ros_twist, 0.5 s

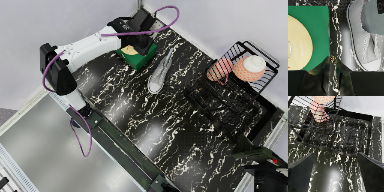R 335 -285 346, 92 19 -34, 20 -98 -2, 84. L 442 247 155, 55 -5 -83, -5 -100 3, 11. Camera 149 -5 763, 18 16 -97, 67 -74 0

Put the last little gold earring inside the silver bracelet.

right_twist: {linear: {x: 0.000, y: 0.000, z: 0.000}, angular: {x: 0.00, y: 0.00, z: 0.00}}
right_gripper: {position: 0.084}
left_twist: {linear: {x: 0.047, y: 0.208, z: -0.040}, angular: {x: 0.06, y: -0.08, z: 0.20}}
left_gripper: {position: 0.000}
